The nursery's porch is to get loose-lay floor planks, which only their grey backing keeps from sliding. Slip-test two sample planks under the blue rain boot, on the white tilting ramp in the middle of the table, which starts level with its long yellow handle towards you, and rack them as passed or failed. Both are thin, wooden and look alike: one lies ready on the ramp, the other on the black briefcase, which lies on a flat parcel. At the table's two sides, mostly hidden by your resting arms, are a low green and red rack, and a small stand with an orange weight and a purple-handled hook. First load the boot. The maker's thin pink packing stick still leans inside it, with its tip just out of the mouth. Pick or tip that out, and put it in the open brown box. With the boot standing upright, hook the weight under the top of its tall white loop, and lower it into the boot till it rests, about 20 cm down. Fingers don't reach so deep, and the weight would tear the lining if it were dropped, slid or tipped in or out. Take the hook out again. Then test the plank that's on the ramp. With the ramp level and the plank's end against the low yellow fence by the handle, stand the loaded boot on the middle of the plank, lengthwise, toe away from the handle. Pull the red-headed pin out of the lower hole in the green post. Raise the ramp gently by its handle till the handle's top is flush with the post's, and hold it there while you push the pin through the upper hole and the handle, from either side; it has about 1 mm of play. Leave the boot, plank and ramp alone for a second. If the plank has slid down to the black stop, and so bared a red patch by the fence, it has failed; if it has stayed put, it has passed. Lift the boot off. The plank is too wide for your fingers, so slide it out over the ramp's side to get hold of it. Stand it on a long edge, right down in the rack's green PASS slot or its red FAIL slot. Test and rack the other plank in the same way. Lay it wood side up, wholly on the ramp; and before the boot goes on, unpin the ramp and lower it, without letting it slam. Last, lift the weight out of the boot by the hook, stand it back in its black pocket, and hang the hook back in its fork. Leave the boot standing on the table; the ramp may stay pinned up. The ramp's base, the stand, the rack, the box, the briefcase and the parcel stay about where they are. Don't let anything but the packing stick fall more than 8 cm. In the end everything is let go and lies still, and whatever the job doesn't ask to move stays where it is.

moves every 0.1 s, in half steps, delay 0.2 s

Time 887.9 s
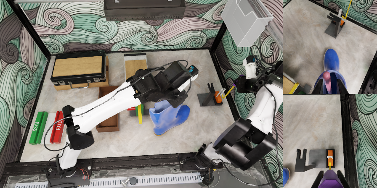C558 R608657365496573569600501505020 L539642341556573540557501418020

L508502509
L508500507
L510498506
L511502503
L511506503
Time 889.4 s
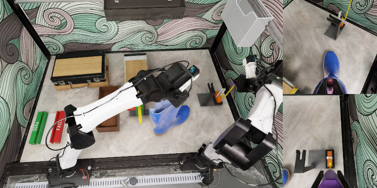C558 R608657366496572569600500505020 L541644342557572540557501418010

L502504503
L503504501
L503504501
L503504501
L503504501
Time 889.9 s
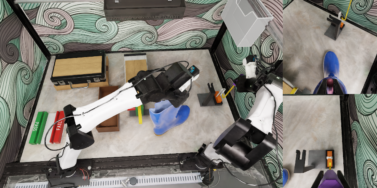C558 R608657366496572569600500505020 L541644342557572540557501418010

L502504503
L502504503
L502504503
L503504501
L503504501
L503504501
L503504501
R500500509 L494498497505500493491
R499500519 L485492490510500485491
R500500528 L475480484517500477491
R502500531 L469474481522498474491
R506500531 L468458479526498469491
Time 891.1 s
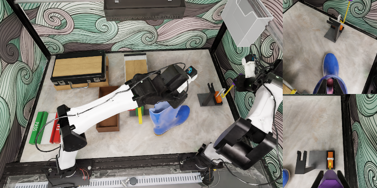C558 R606657368495572569600501507020 L539643341562566543557500418010

R506498531 L468440479530498464491
R507500521 L480416489527498466491
R509500511 L492392498524498470491
R509502504 L498368504521496472491
R509500504 L494380501517496477491
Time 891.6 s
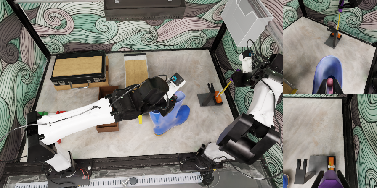C558 R606657372495572569600501507020 L533638336571550549556501417010

R508500502 L488368495517498477491
R508502502 L481370490514498480491
R505502502 L475360489514498480491
R505502502 L475380489512498484491
L470390487511498487491
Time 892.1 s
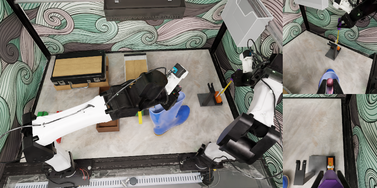C558 R607657373496572569600500506020 L534621337576539553557501418010

L465398483508498491491
L463386479508498491491
L467402482508498491491
L468414484508498493491
L473436488503498498491
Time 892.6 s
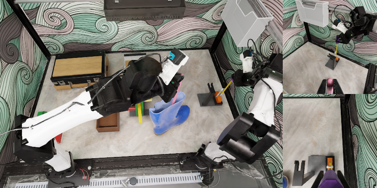C558 R607657373496573569600500505020 L531601335579528554557500418010

L473432485503498498491
L476434486
L480456489503498501491
L482470492
L483480494502496503491
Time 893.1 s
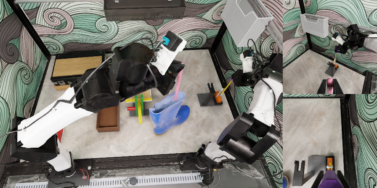C558 R607657373496572569600500505020 L528588333580523555556500417010

L484478493
L483476491
L483470494503498498491
L483472494
L483474494
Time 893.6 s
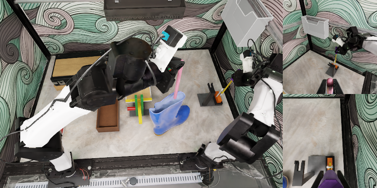C558 R607657373496572569600500505020 L527586332580523556557501418010

L484474495
L485480494
L488490495
L489494497
L491490496
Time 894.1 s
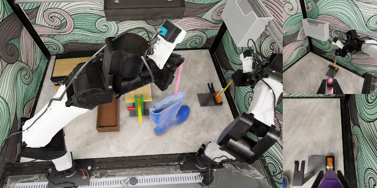C558 R607657373496572569600500505020 L526583332580522556557501418010

L488488495
L491488496
L492494498
L495496498
L496496500
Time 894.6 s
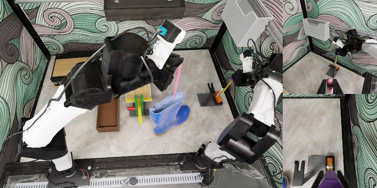C558 R607657373496572569600500505020 L526582331580523556557501418010

L497496499
L497494499
L497494499
L497494499
L497496499
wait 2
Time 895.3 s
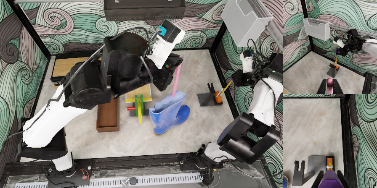C558 R607657373496572569600500505020 L526582331579523557558502418010

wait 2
R500480500 L476502507498498501491
R499462498 L453504515498494504491
R499454498 L428510520495490507491
R497460495 L411510525495488507491
R495470496496498505490 L408520524492488509491
R495470496 L411532521488488511491
R496464498 L418542517486488512491
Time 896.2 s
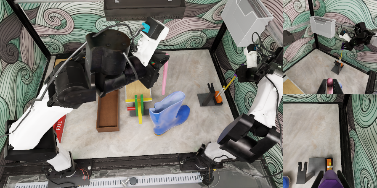C558 R607649373497572570600499505020 L514582334576525561562502422010

R496452498 L420552513486490515491
R496456500505498497490 L448544509488494511491
R497456499505498497490 L450546512484490509491
R498458501 L449554515481488511491
R498452501 L435568523476484514491
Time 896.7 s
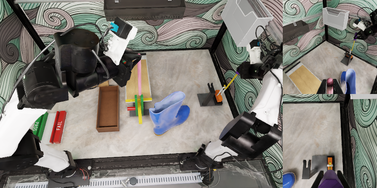C558 R607644373495574567600502505020 L497585337568531566569503427010

R498460501505498497490 L452556516480488509491
R498472501505498497490 L456560520477486508491
R498484501 L459566525473482509491
R499488503 L459572533471480510491
R500486504505498497490 L463582540466476510491
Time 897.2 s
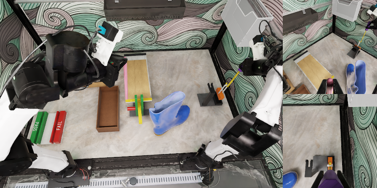C558 R607639372495574567600502505020 L485594342559542569576501435010

R500484504505498497490 L468590546465476511491
R500486504505498497490 L477580541466478510491
R500490504 L484588548464476509491
R499496503 L486592552462474510491
R499496503 L486578545467476507491
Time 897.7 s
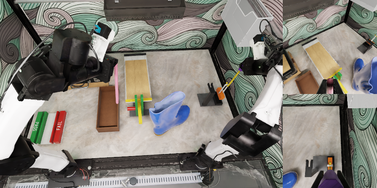C558 R607638372495573568600501506020 L478603349546553571585498447010

R499496503 L482576545466474505491
R499496503 L477572545468472504491
R499496503 L477560541471474502491
R499496503 L473568541470472503491
R499496503 L468574541468470504491
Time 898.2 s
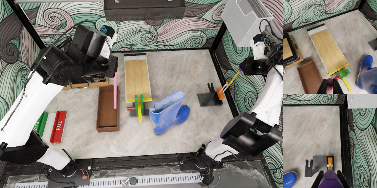C558 R607638372495573568600501506020 L474618360531569566593494463010

L470566536471472502491
L468572537470470503491
L464576534468468504491
L466566529471472502491
L459572530468470504491
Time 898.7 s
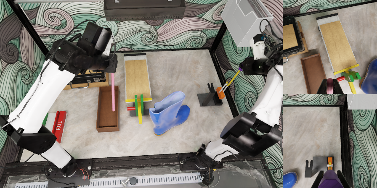C558 R607638373495573568600501506020 L469628368518578559598493479010

L456574527468468504491
L462566522471470505491
L456574520468468504491
L451576519466466505491
L453566515471470505491
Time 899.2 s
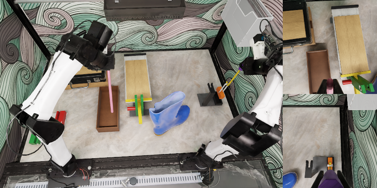C558 R607638373495573568600501506020 L462638374508586551600494495010

L453576510468470504491
L455584505467470503491
L456580504467472503491
L458596503464474502491
L465610499461476504491
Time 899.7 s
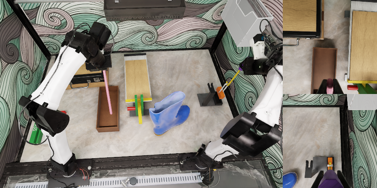C558 R607638373495573568600501506020 L454648379499591541599496512010

L473600492464480502491
L480602493465484499491
L484604493466488496491
L489584493473490497491
L492590491473492497491
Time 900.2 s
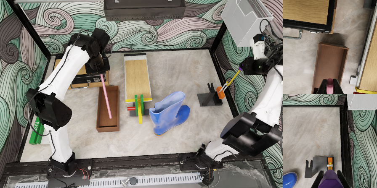C558 R607638373495573568600501506020 L449663380494597525597500523010

L496594489472494495491
L496580489475494496491
L494582490473494497491
L493578488476494498491
L493576483474496499491
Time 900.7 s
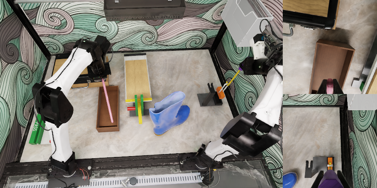C558 R607638373495573568600501506020 L449674381496599516597500525010

L492570482474496499491
L491564484476496498491
L489558481478496498491
L490554478479498500491
L490552478478498501491
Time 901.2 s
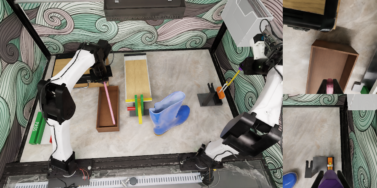C558 R607638373495573568600501506020 L449683382499599510597499526010

L491550480478498501491
L490552478478498501491
L488548479479498500491
L487540477481498499491
L488536475480496502491
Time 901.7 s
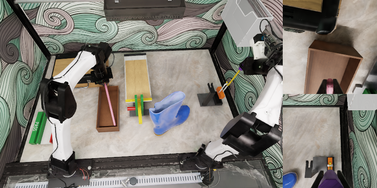C558 R607638373495573568600501506020 L449686382499600507597499526010

L488536475480496502514
L488534475480498502512
L488532475480498502510
L488532475481498504500
L490528478483498503500
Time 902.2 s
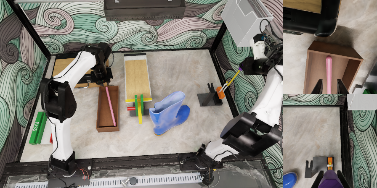C558 R607638373495573568600501506020 L449688382500600507597498526021

L493518479488498502500
L494508485492498502500
L497500490
hold
hold
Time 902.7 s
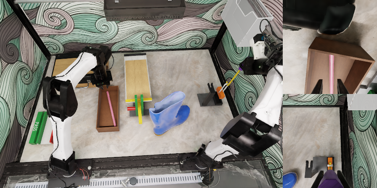C558 R607638373495573568600501506020 L448692379499600500596501526021

hold
hold
L500498504
L500498504
hold
L499498503
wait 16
L501476497508500502500
L501452493515500503500
L504412482526502506500
L507376471537504509500
L524372461542514506505
